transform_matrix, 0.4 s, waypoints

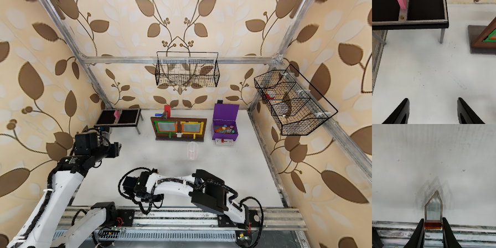R 86 103 34, 0 1 -100, 9 -100 -1, 21. L 288 318 199, 70 0 -72, -1 -100 0, 59. Camera -55 -54 801, 63 0 -78, 0 -100 0
right matrix: 0.996 0.093 0.000 0.086 0.093 -0.996 0.013 0.103 0.001 -0.013 -1.000 0.034; gripper: 0.021
left matrix: 0.718 -0.006 0.696 0.288 -0.006 -1.000 -0.004 0.318 0.697 -0.001 -0.718 0.199; gripper: 0.059

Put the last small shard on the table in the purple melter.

right matrix: 0.996 0.093 -0.002 0.084 0.093 -0.996 0.004 0.095 -0.002 -0.004 -1.000 0.053; gripper: 0.016
left matrix: 0.718 -0.007 0.696 0.288 -0.005 -1.000 -0.004 0.317 0.696 -0.001 -0.718 0.199; gripper: 0.060
